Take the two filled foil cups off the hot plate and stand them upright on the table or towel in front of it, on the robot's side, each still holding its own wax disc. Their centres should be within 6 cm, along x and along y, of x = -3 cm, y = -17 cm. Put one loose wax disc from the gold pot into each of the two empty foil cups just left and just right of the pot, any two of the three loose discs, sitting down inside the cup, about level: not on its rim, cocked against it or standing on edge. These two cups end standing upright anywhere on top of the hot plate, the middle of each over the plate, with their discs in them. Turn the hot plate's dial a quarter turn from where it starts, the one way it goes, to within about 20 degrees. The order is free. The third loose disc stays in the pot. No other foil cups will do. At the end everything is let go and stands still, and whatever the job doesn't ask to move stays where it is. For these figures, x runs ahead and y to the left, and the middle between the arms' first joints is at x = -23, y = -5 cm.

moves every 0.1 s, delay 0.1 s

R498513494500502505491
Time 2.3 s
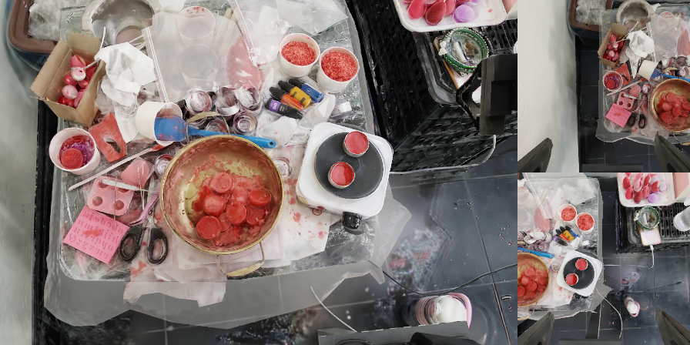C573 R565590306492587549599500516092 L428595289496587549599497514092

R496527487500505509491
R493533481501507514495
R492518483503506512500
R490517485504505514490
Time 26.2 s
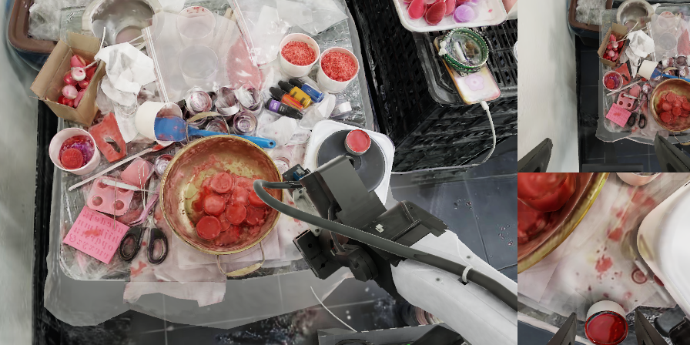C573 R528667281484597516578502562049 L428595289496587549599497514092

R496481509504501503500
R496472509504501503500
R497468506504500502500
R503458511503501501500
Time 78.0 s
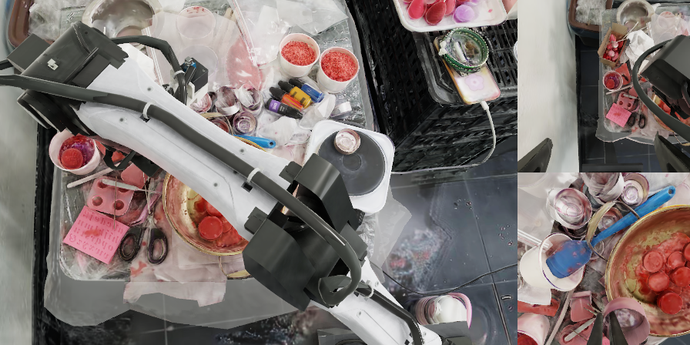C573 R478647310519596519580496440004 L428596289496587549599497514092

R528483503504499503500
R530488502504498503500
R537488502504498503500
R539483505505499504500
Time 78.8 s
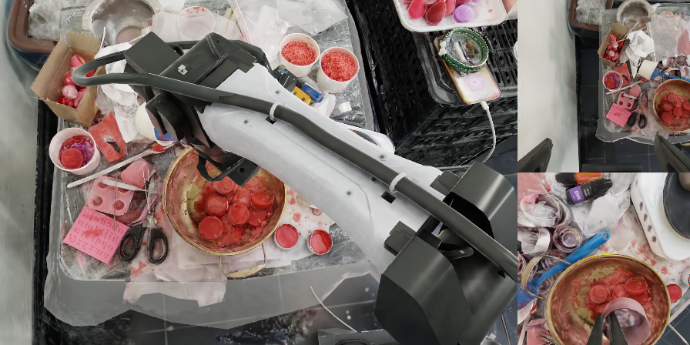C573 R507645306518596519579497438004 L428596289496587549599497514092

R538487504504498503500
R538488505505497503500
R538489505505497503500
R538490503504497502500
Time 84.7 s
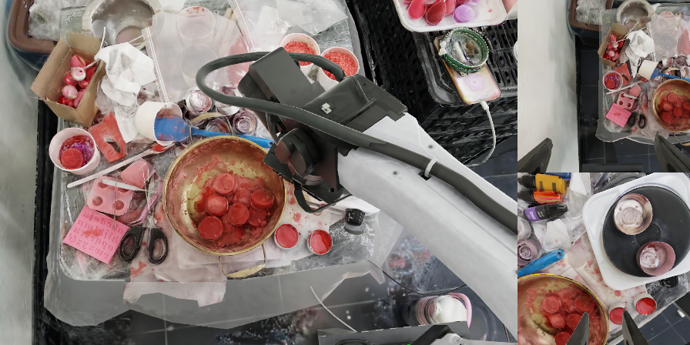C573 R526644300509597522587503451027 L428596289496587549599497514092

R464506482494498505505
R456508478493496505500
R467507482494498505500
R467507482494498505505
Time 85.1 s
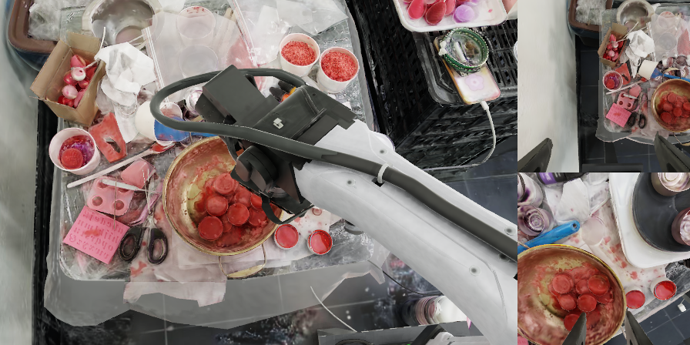C573 R516646296505598519590504456032 L428596289496587549599497514092

R464507481494498505505
R456509477493496505500
R468508481494497504500
R469509481494497504505
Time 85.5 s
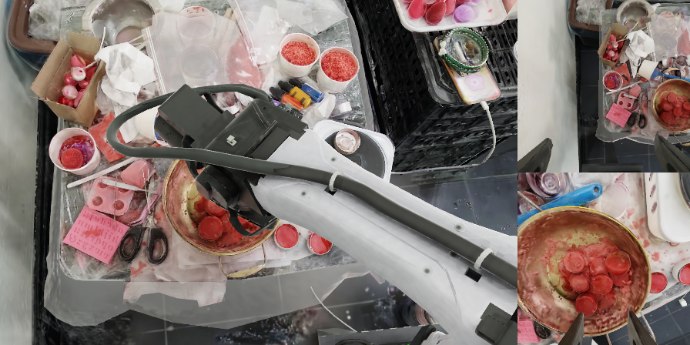C573 R505649292501599515592505460037 L428596289496587549599497514092

R469509482494497504505
R465511481494497504500
R469511483494498504500
R479513488495500503500
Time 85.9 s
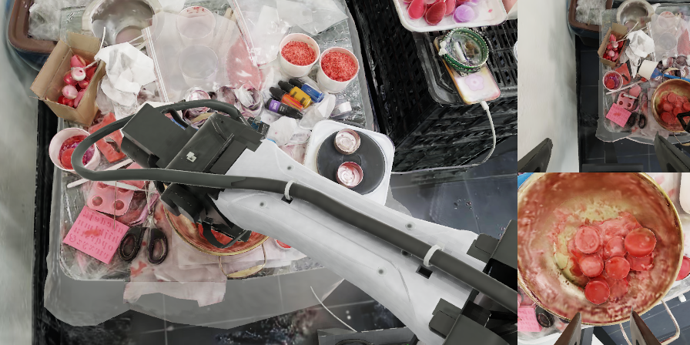C573 R497651288499599511593504464041 L428596289496587549599497514092

R488514492496501502500
R494515493497501501500
R497515493497501501500
R500517491496501500500
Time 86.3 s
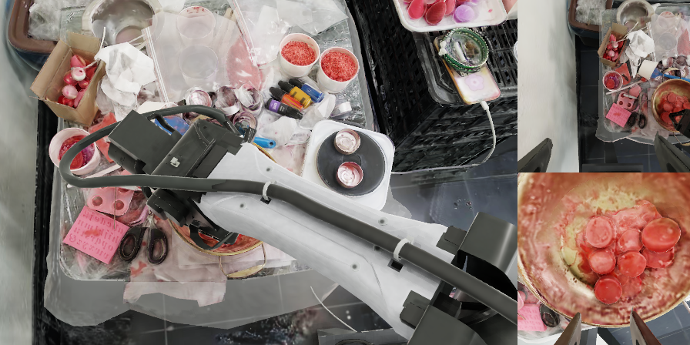C573 R493654288497599511593507464041 L428596289496587549599497514092

R503520489495501498500
R504520489495501498500
R504520489495501498500
R504517489495501498500
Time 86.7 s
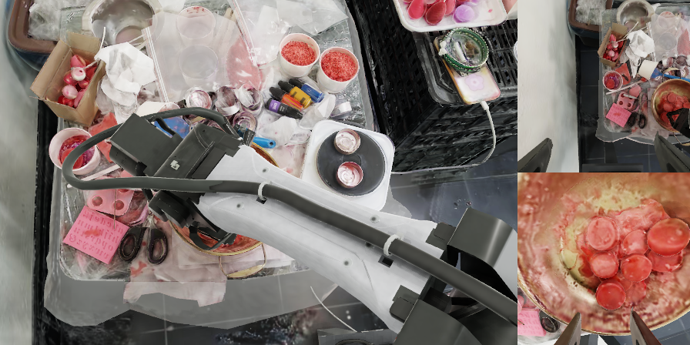C573 R493656288497599511593507464041 L428596289496587549599497514092

R503515490495501498500
R503512490495501499500
R502511490496501499500
R502511490496501499500
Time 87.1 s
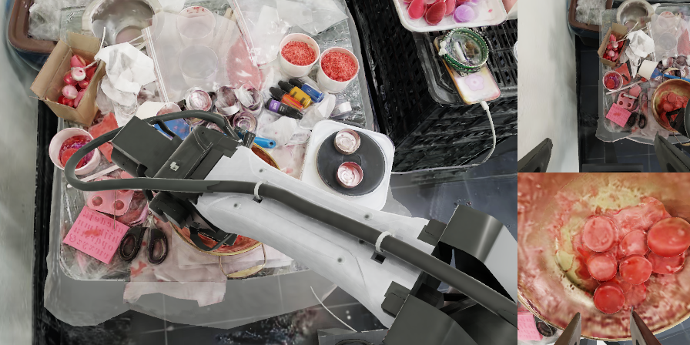C573 R493658288498599510593506463041 L428596289496587549599497514092

R502510491496501499500
R502509491496500499500
R500505494
R500503496
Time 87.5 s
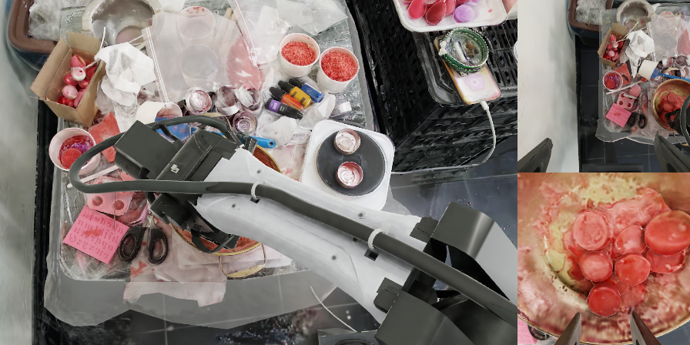C573 R494660286499600507593504462041 L428596289496587549599497514092

R499501498
hold
hold
hold
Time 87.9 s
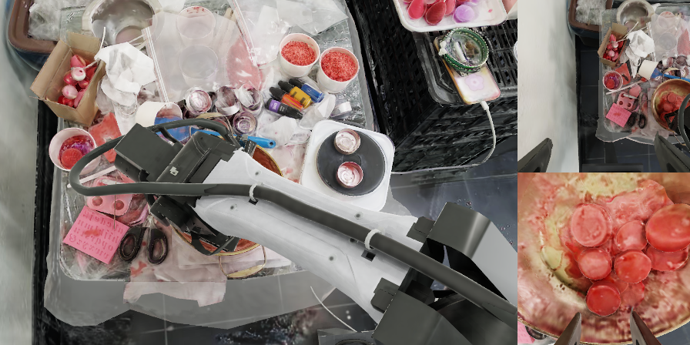C573 R494661286498600506593504463041 L428596289496587549599497514092

hold
R500504500
R500507500
R501510499
R501510498
R501507498
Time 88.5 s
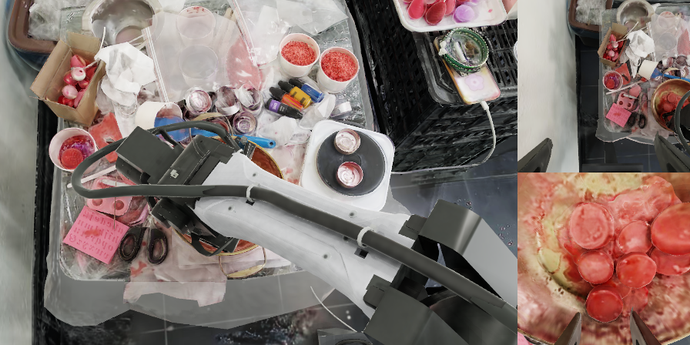C573 R493663286498600506593504463041 L428596289496587549599497514092

R499506500
R497506501
R497505501
R498502501
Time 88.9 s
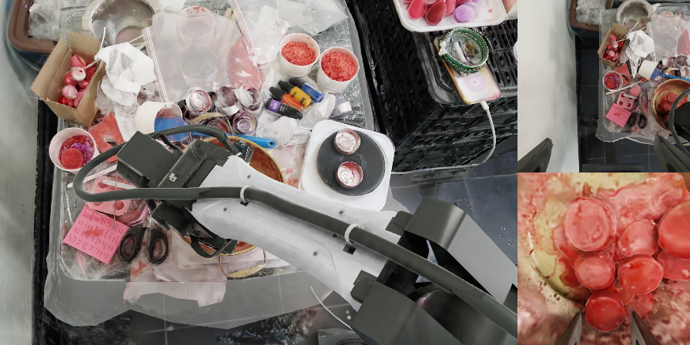C573 R493665285499600506593503463041 L428596289496587549599497514092

R499500501
R499499502
R499499502
hold
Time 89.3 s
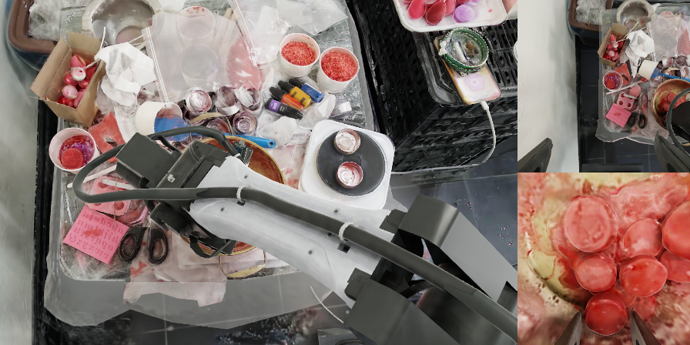C573 R493666285499600506593503463041 L428596289496587549599497514092

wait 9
R500500502
R499500501501500501495
R500500501501500500495
R501500500500500500494
R501500500500500500494
R501500500500500500494
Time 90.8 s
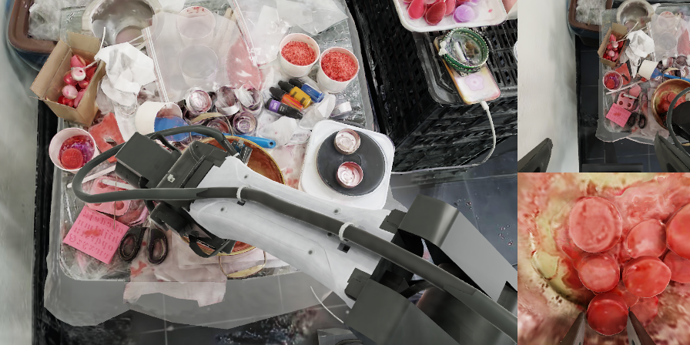C573 R492666286498600506593504463034 L428596289496587549599497514092

R502500500500500500494
R502500500500500500494
R501500500500500500495
R501500499500500500495
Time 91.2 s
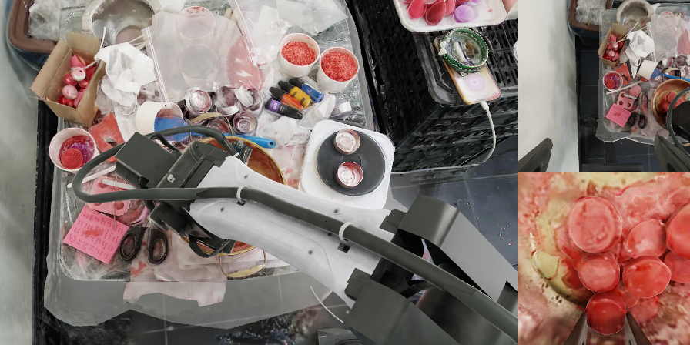C573 R492666286498600506593504463031 L428596289496587549599497514092

R501500499500500500507
hold
hold
hold
